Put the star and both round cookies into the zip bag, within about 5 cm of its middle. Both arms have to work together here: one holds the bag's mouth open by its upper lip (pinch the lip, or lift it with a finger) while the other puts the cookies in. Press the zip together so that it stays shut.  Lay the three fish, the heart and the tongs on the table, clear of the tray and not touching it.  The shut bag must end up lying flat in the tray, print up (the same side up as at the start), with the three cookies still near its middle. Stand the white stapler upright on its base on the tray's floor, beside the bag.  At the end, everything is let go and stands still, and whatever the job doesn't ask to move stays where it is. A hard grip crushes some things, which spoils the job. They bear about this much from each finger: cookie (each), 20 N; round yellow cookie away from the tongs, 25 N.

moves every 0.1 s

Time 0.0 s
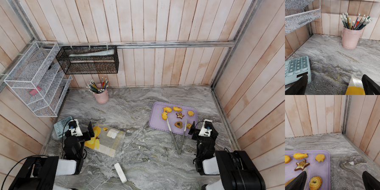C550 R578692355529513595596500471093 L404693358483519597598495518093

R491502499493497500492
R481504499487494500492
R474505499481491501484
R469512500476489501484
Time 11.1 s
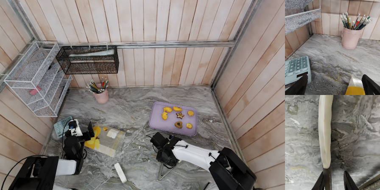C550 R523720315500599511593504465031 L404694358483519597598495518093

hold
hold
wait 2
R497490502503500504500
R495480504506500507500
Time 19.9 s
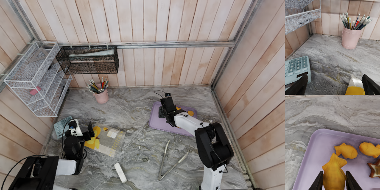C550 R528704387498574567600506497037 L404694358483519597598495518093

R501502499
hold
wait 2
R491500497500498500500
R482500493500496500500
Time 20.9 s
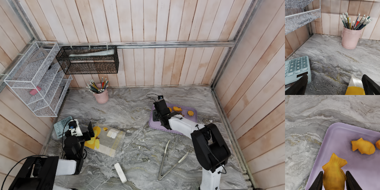C550 R518705382493575566600505506037 L404694358483519597598495518093

R461497485500491501500
R459497484500490501500
R456497484500490501500
R455496484500490501500
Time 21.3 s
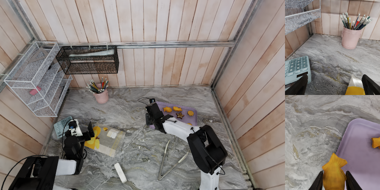C550 R504705376485575565598505517037 L404694358483519597598495518093

R456496486500490501500
R455499487500490500500
R455504486499490499500
R461510486497491498500
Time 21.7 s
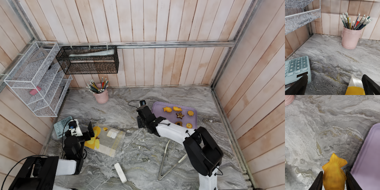C550 R492702372477573565596506526037 L404694358483519597598495518093

R470523487495492496500
R480530490494494495500
R486531492494496495500
R491530494494497495500
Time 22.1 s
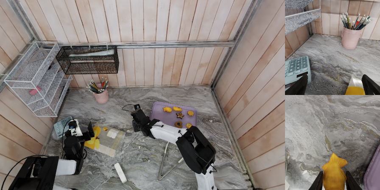C550 R485709368476576560595504532037 L404694358483519597598495518093

R493524495495497496500
R495521497495498496500
R496519498495498496500
R496518498496498497500
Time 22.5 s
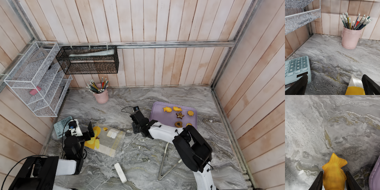C550 R484713368478578558595503532037 L404694358483519597598495518093

R496515497496498497500
R496515497496498497500
R497517497496498497500
R497519497496498497500
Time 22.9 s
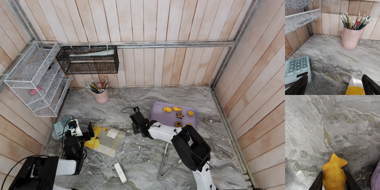C550 R485715368479579557595502532037 L404694358483519597598495518093

R497518496496498497500
R497515497496498497514
R496512497497498498510
R496511497497498498505
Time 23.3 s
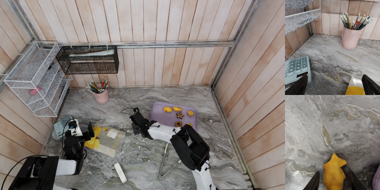C550 R485717367480580557595501532048 L404694358483519597598495518093

R496511498497498498500
R496510498497498498500
R496510498497498498500
R497509497497498498500
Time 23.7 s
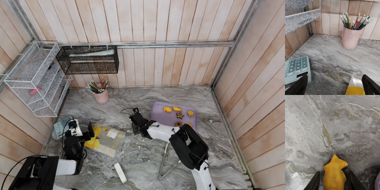C550 R484719368480581556595501532048 L404694358483519597598495518093

R498506496498498499500
R498503497
R498500498
R499500499
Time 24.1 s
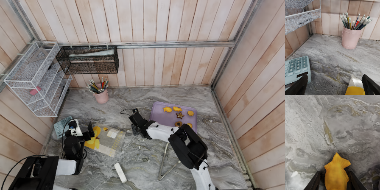C550 R484720367480582554594501533048 L404694358483519597598495518093

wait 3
R499491501502500501500
R498482502503500503500
R504466504506501505517
R510451507508501507517
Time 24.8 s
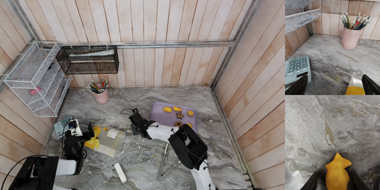C550 R484718367479581555594501534059 L404694358483519597598495518093

R525453507509502507510
R537462506508503505500
R546479506505503503500
R548489505504503501500
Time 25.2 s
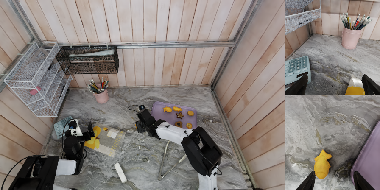C550 R494709367478578559595503532064 L404694358483519597598495518093

R546490504504502501500
R543487504505502502500
R541483506506501502500
R542482506507501503500
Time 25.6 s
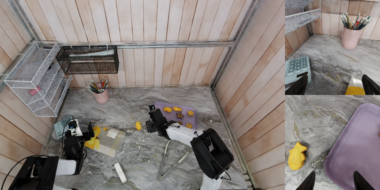C550 R507710368481578559596501529064 L404694358483519597598495518093

R542484505506501502500
R543486504506501502500
R542486504506501502500
R542487503506501501500
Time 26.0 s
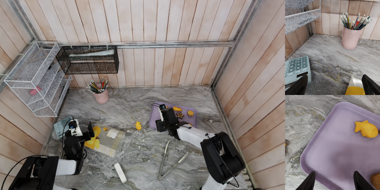C550 R524709368483577561597501526064 L404694358483519597598495518093

R542487503506501501500
R541487503506500501500
R538488503505500501500
R526489502505499501500
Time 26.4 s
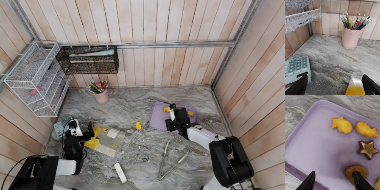C550 R538708369486576563597499523064 L404694358483519597598495518093

R520489501505499501500
R517491500505499501500
R517490500505499501500
R518490501505500501500
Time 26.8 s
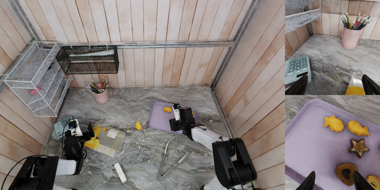C550 R543708369486576564597499523064 L404694358483519597598495518093

R514489501505500501500
R510490501504500501500
R509490500504500501500
R510491500504500501500
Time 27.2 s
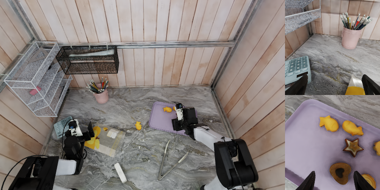C550 R546707370486575564597498524064 L404694358483519597598495518093

R512491500504501501500
R512491500504501501500
R509491500504500502500
R506491499504500502500
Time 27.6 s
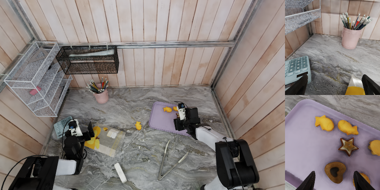C550 R549707370486575564597498523064 L404694358483519597598495518093

R503491499504500502500
R502491499504500501500
R502491500504500501500
R502491500504500501500
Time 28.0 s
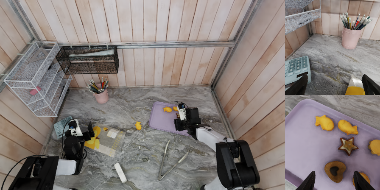C550 R549706369486575565597498523064 L404694358483519597598495518093

R502492501504501501500
R502495501
R501498501
hold
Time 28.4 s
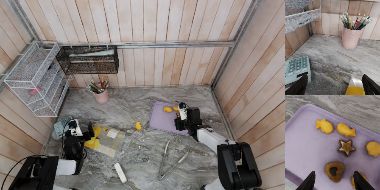C550 R549705370485573567597498523064 L404694358483519597598495518093

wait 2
R501509501497500500500
R501517503495500500500
R501527504492500499500
R500535506490500499500
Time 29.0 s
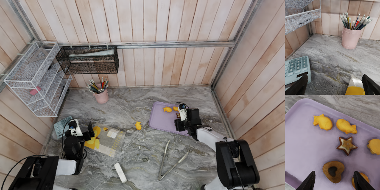C550 R550708370486575565597499523064 L404694358483519597598495518093

R499530506491500499500
R499522506493500499500
R500516504495500500500
R500515502495500500500
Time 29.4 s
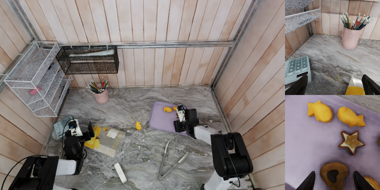C550 R550716370486580559597500523064 L404694358483519597598495518093

R500512501496500500495
R499509502497499500495
R499506503498499500494
R499505503498499500494
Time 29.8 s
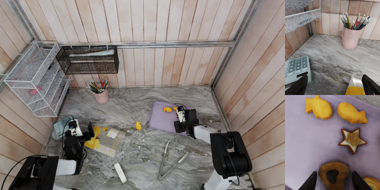C550 R550718370486580558597500523059 L404694358483519597598495518093

R499505503498500500494
R498505503498500500494
R499505502498500500494
R499503501498499500495
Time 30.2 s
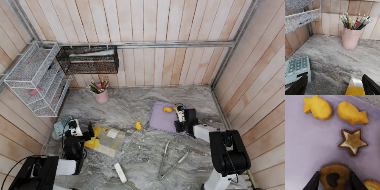C550 R550719371486581557597500523049 L404694358483519597598495518093

hold
hold
R500501498
R500501498
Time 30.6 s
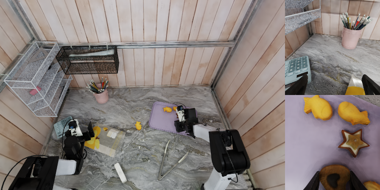C550 R550719371486581556597501523048 L404694358483519597598495518093

R500492500502500500500
R499482502505500500500
R499469505508500500500
R499456507512500501500
R500455508513501501500
R500460508512501501500
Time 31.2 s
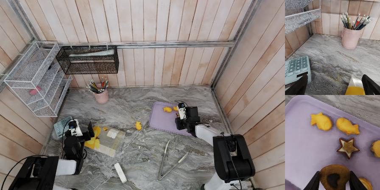C550 R550711372486577562597500523048 L404694358483519597598495518093

R500476505507500500500
R501485503505501500500
R501488503504501500500
R500488503504500500500
R500488503504500500500
R500488503504501500500
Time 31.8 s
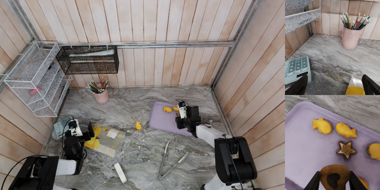C550 R550707373485575565597499523048 L404694358483519597598495518093

R500489503504501500500
R501491502503501500500
R501496502
R501499501
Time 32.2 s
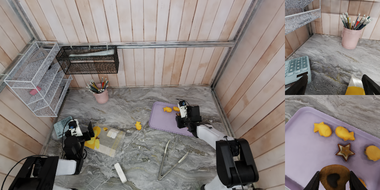C550 R550705373485573566597499523048 L404694358483519597598495518093

hold
hold
R507500494501502500500
R513500487502504500500
R522500475502507500500
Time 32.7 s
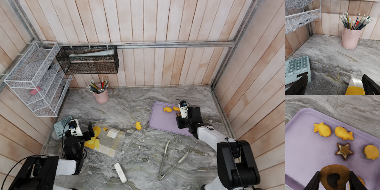C550 R551704371486572568598499522048 L404694358483519597598495518093

R529502468502510500500
R528502470501510500500
R528503470502510500500
R528503469502510500500
